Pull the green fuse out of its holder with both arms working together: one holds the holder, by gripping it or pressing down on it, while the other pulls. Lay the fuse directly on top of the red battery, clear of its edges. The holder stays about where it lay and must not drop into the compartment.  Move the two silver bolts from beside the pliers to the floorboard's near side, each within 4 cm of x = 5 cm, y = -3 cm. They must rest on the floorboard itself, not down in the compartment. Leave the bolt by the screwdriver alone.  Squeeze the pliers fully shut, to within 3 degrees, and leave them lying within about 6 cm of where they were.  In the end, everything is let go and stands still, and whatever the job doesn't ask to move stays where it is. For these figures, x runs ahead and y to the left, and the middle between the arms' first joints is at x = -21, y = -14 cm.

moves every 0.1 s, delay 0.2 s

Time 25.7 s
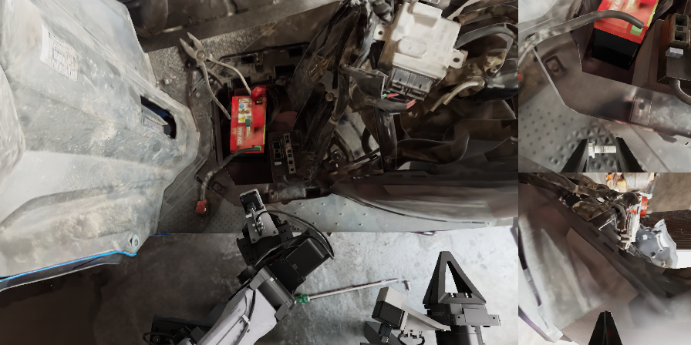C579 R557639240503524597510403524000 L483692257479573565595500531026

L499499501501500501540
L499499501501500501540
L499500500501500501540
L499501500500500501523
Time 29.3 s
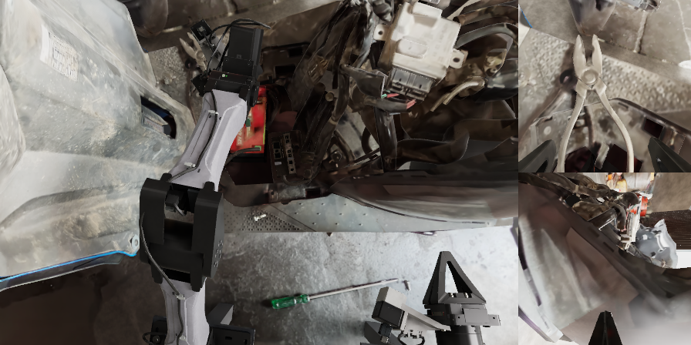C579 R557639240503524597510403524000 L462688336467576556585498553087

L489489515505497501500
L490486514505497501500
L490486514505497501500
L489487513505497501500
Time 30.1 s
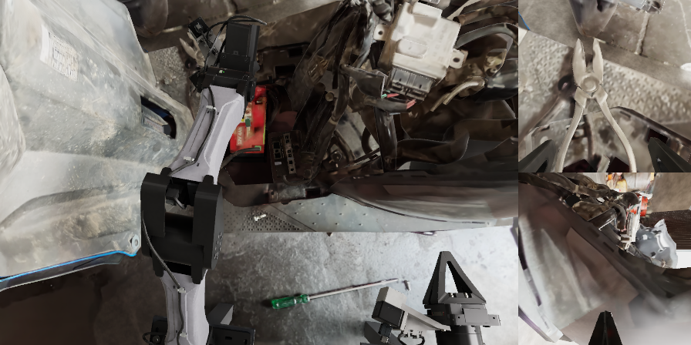C579 R557639240503524597510403524000 L460687339466575557584496554087

L498497502
L500497502
L500497502
L501497502
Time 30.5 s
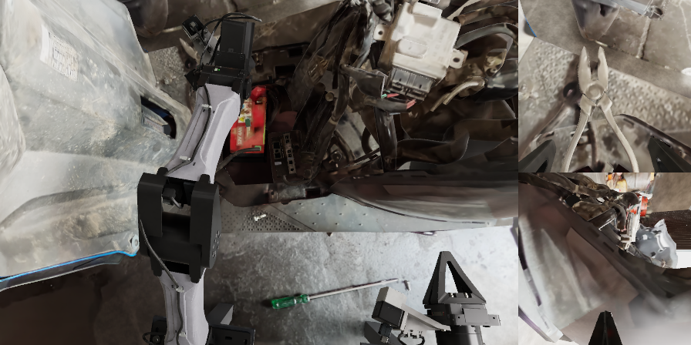C579 R557639240503524597510403524000 L459687339465575557583497555087

L501498502
L501498502
L501498502
L502498502
L501498502
L501498501
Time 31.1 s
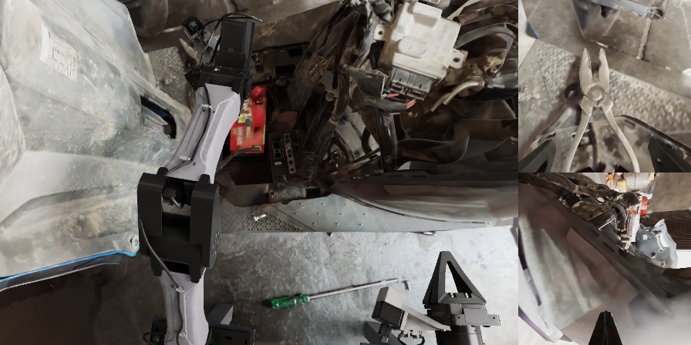C579 R557639240503524597510403524000 L458687340465574557583497555087

hold
hold
hold
hold
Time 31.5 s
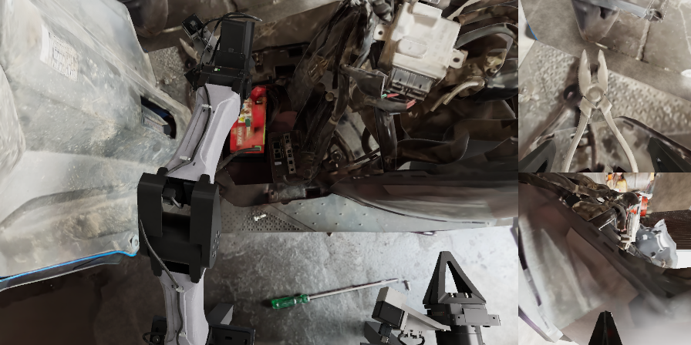C579 R557639240503524597510403524000 L458686340465574558583497555087

L497504502499499500500
L493507505
L491512507499498500500
L489517506498498500500
L489520504497498500500
L492518502497498500500
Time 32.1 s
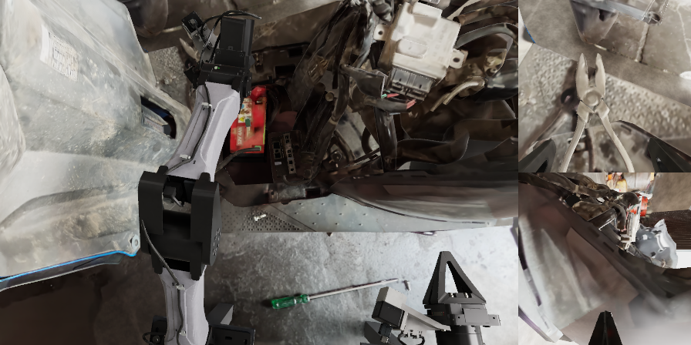C579 R557639240503524597510403524000 L458688342465574558583496556087

L496514502
L497513502498499500500
L497513501
L497514501498499500500
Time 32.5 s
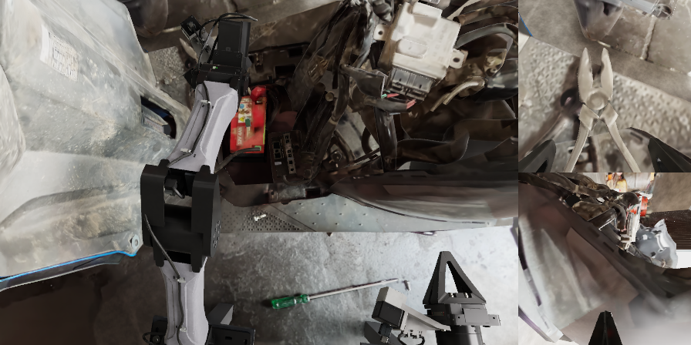C579 R557639240503524597510403524000 L456692342464575556582498556087

L497512500
L497509501
L497506501
L497504502
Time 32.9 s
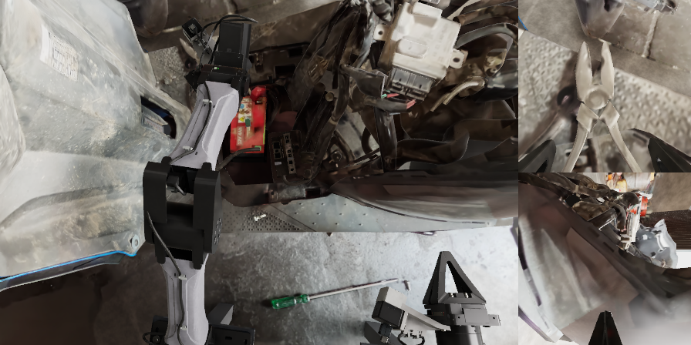C579 R557639240503524597510403524000 L456694342464576555582499557087

L497504501
L497504501
L497505500
L497504499
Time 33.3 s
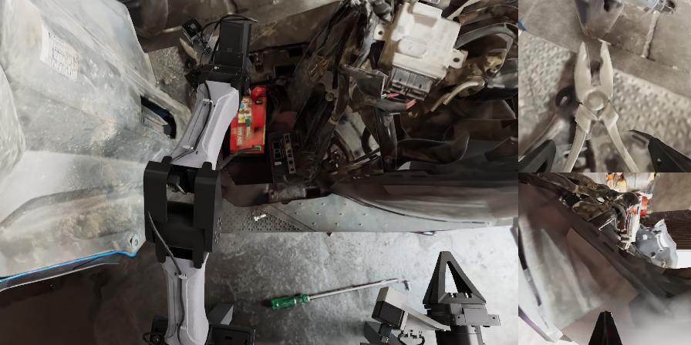C579 R557639240503524597510403524000 L456694342464575555582499557087

L498503499
L499503498
L500503498
L500503498
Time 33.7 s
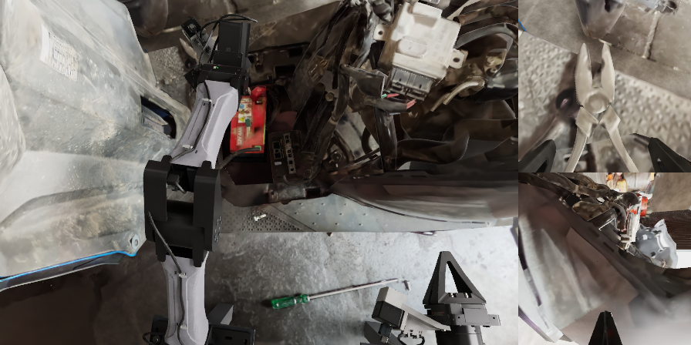C579 R557639240503524597510403524000 L455695343463575555582499557087

L500503498
L500503498
L500503498
L500503498
L500503498
L500503498
L500503498499500500460
L500503498499500500460
L501503498499500499460
L503504497498501499471
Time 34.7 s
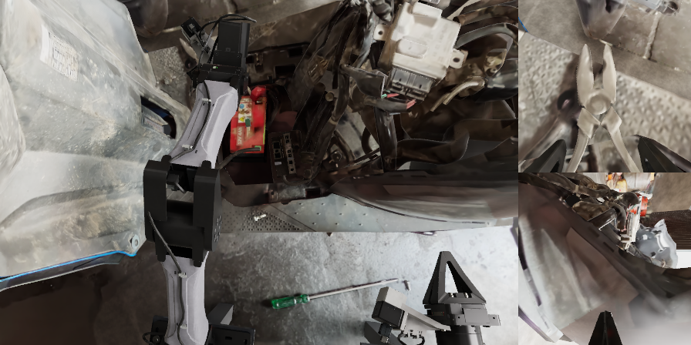C579 R557639240503524597510403524000 L455694343462575555582499558050

L503504496497501500474
L503504495497501500474
L502504495497501500474
L497504499
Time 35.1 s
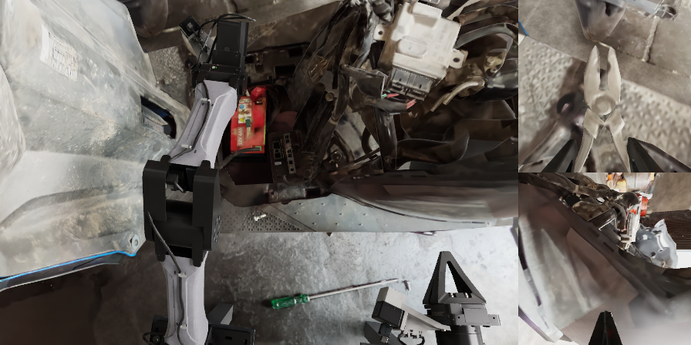C579 R557639240503524597510403524000 L455694344463574556582498558048

L492504501
L487503505
L482503507
L477503508
L471504509
L468504508
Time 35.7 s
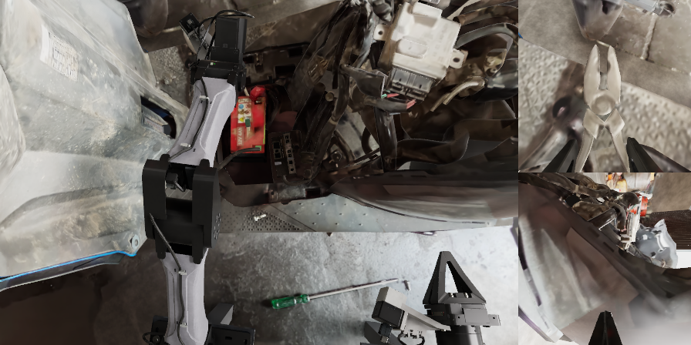C579 R557639240503524597510403524000 L455694345465576555583498555046

L465503507499497502490
L465504504499496503490
L466504503500496503490
L466504501500496504490
